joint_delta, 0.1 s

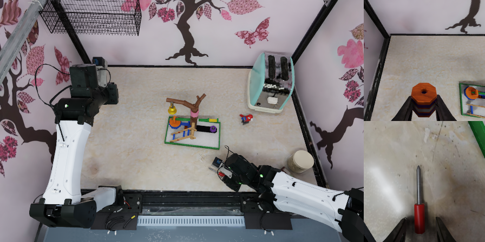R joints 55 50 15 -30 0 -5, 112 -150 18, 26 34 -90, 86 -52 5, 39. L joints -1 71 84 -54 -1 0, 339 296 331, 77 0 -64, 0 -100 0, 29. Camera -120 42 918, 49 0 -87, 0 -100 0

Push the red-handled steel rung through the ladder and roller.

R506503501508504504501 L500500500500500500471
